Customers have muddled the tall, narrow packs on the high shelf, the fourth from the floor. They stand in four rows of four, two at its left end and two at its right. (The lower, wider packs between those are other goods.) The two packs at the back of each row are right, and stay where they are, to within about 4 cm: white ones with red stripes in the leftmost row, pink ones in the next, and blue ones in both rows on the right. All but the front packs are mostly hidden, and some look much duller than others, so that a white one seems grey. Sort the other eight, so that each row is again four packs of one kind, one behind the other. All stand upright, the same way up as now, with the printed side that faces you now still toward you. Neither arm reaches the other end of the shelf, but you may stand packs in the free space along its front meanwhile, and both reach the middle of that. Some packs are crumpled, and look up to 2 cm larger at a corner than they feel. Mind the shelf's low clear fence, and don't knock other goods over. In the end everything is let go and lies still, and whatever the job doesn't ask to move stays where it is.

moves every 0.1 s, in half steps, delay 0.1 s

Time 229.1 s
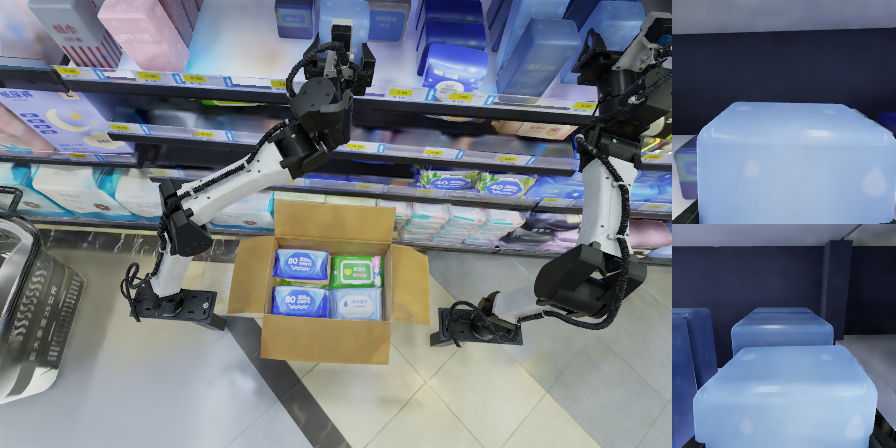C567 R626618402510481598599501490070 L503618397508484598600502493077

R502506502
R502506502
R502504502
hold
R500502500500500502525 L498500498500500500518
R500502498500500502525 L494500497500500500518
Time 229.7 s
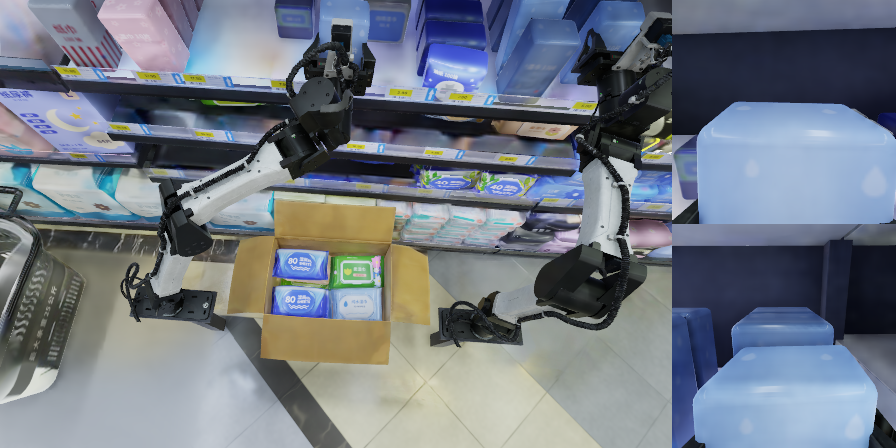C567 R626618402510482598599501490073 L503618397508484598600502493079

R500500498500500500517 L496500496500500500513
R500482494508500495500 L496500496
R499472484511500493500 L496500496
R496464472515500493500 L496500496
